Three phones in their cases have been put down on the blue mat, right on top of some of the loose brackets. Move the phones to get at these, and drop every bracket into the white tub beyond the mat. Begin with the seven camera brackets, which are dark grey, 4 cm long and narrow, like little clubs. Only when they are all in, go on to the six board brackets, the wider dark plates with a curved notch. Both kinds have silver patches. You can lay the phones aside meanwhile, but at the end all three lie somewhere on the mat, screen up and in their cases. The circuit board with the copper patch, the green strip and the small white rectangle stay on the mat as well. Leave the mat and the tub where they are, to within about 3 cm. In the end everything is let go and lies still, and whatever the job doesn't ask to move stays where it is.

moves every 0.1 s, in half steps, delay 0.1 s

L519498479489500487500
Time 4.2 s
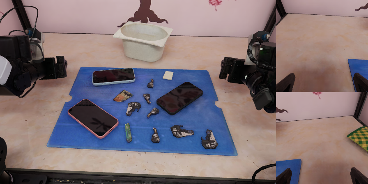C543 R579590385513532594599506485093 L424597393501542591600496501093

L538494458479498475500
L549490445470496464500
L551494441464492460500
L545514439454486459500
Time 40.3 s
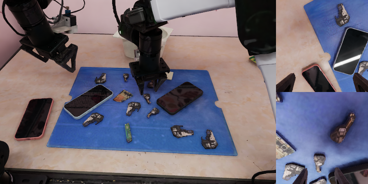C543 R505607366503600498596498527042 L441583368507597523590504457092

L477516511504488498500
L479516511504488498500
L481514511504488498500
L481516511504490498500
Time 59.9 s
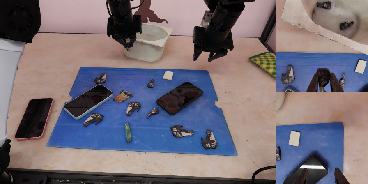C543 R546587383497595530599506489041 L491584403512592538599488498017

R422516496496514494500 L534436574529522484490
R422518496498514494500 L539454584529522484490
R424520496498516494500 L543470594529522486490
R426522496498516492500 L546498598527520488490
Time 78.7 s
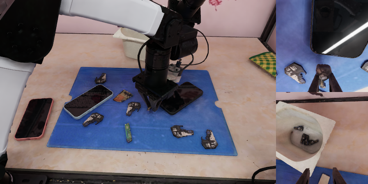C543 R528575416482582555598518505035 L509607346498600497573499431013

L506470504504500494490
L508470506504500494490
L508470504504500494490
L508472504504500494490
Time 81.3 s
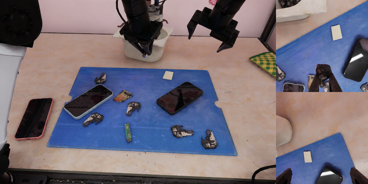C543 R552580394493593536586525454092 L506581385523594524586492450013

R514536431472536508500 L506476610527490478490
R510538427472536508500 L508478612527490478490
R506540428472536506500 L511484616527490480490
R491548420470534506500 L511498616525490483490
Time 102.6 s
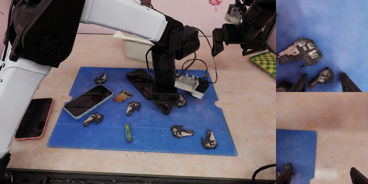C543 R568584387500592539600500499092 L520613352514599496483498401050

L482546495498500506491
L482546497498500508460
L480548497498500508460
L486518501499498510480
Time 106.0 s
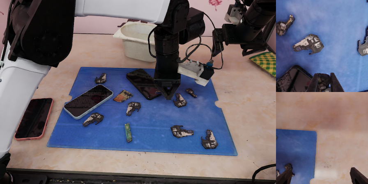C543 R568584387500592539600500499092 L520601354513599497486499401017

L479426583511460483490
L479428583513458481490
L478432579513458481490
L481436585515458479490
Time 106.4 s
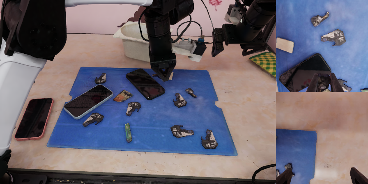C543 R568584387500592539600500499092 L518593366520598504503503400017

L483438593519456477490
R475506487492488498500 L486440599521454475490
R451514477484478495500 L486438601520454473490
R432528466476468493460 L488440605522454471490
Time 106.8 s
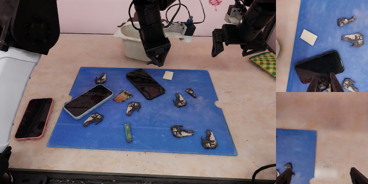C543 R568585386500593537600500500092 L515587377525596514523508403017

R422536462469460492460 L488440609524454469490
R428544458465458490467 L486442611524456469490
R433546458463458488488 L488442613526456466490
R435550456463458488494 L489444615526458466490
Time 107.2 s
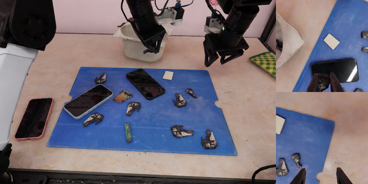C543 R556591381498597523598497519045 L512584391531592526543511410017

R437550453463458488500 L489448617526458466490
R443556453467462490500 L489456619526460466490
R447558455471464492500 L487466623526460468490
R454554459478470493500 L489480617522464471490
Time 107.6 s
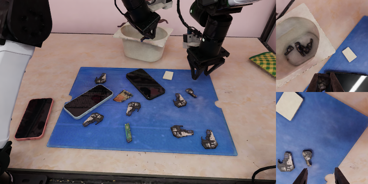C543 R545601376501600506592497539041 L510578405536584540560512421017

R470534472486480495500 L490496615521466475490
R485514481492488498500 L490510607517470477490
R495502488496494498500 L489514597515474481490
R497498490496496500500 L489510587515478483490
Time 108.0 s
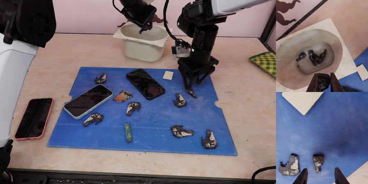C543 R541607373503600500588497547041 L508577418538577551572510431017

R497498490496496500500 L492502577515480483490
R497498490496496500500 L494502566513484485490
R499498490 L495504558513486487490
R500498492 L495508554511488489490
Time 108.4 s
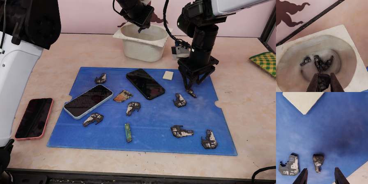C543 R541607373503600500588497548041 L507578425538574556577509437017

R500498494 L495510550512488491490
R498500496 L495510546510490491490
L493510544510490491490
L493510544510490491490
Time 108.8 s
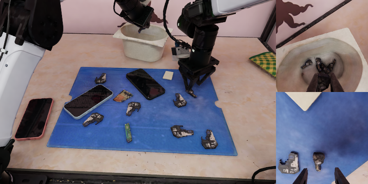C543 R541607372504600499587498549041 L507580428537573557578508439017

L493510544510490493490
L494510540510492493537
L496510534508494496537
L496504532508494494528
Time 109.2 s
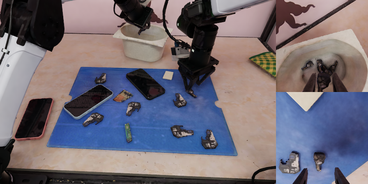C543 R541607372504600499587498549041 L506581430537572559579508440038

L494504532508494496500
L494504530508494496500
L494504532508494496500
L493504526506494496500
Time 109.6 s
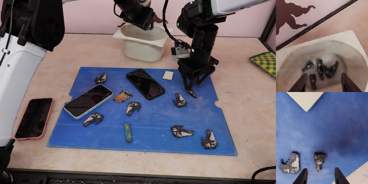C543 R541607372503600499587498549041 L506581431538571559580508440052

L497500518506496496500
L501496510
L504494504
hold
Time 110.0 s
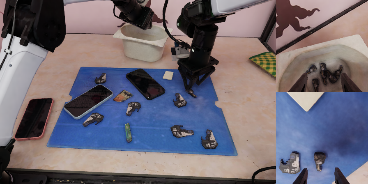C543 R541607372503600499587498549041 L506581434538569562581508442052

L500502496
L500504494
L500504494
L500504494
L500504494
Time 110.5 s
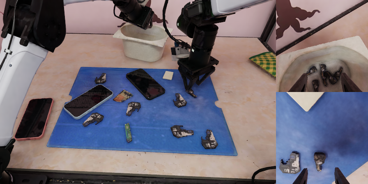C543 R541607372503600499587498549041 L506581435538568563581508442052

L500500496
L502496498
L502492498
L502492498
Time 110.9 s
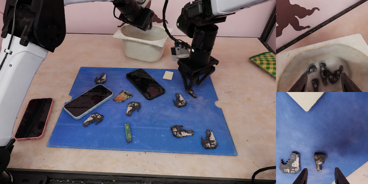C543 R541607372503600499587498549041 L505582434537569562581508442052

L502492498
L502494498
L500494500
L500494500
L500494500
L500494498
L500494500
L500494500
L500494500
L500494498
L500494500
R498514498 L500494500
R494530498 L500494500
R496542496 L500494500
R499550490 L500494498
R501544488 L500494500
R501534490 L500496500
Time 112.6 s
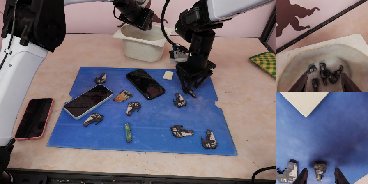C543 R540611373503600499587498549041 L505582434537569562581508442052

R502526492 L500496500
R503526488 L502494500
R503530486 L500494500
R503534486 L500494500
R505538484498502498494 L500494500
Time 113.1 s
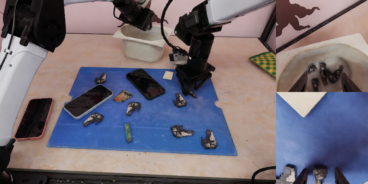C543 R540613373503600499587498549041 L505582434537569562581508442052

R505542482498502498494 L502494500
R505542484496502498487 L502494500
R507542484496502496490 L500496500
R509544481494502496485
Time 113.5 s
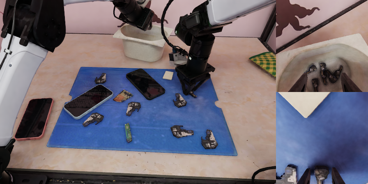C543 R539613373502600501587498549030 L505582434537569562581508442052

R509544479494502494490
R511546479494502494477
R511546477492502494482
R511516481492502494484
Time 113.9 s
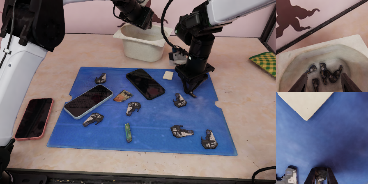C543 R539613373501600501587498549017 L505581434537569562581508442052

R509486485492502494484
R509460485492502494484 L500504502
R507434488494502494490
R507438490
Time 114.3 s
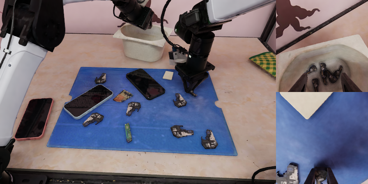C543 R539611373502600500587499549017 L505581434537569562581508442052

R509450483
R511466481
R509472483
R505474490
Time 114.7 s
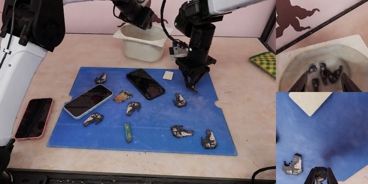C543 R539607373503600497587499549017 L505581434537569562581508442052

R504474494
R504474496
R504474496
R504476498
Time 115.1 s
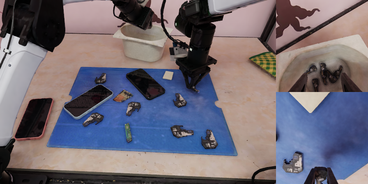C543 R539606372503600496587499549017 L505581434537569562581508442052

R502484498
R502494498 L500504500
L500506500
L500506500
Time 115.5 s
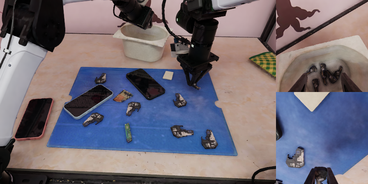C543 R540603372503600498587498548017 L505581434538568562581508442052

L500506500
L500506500
L500506500
L500506500
L500506500
L500506500
L500506500
L500506500
L500506500
L500506500
L500504500
L500504500
L500504500
L500504500
R489484523506500504490 L483492479490494501500
R476464543512500505490 L466478460482488501500
R467448562516502507490 L453464443474484501500
R462448566519502509490 L442456429470480500510
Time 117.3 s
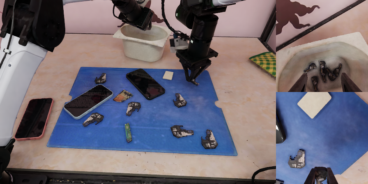C543 R538598376501600503588497548017 L504582432536572560582506443052

R465462560514504507490 L434448426470478500510
R467470554512504507490 L428454424468474498505
R465470558514504507490 L428478426466472500500
R464466564519506511490 L428500424462472502500
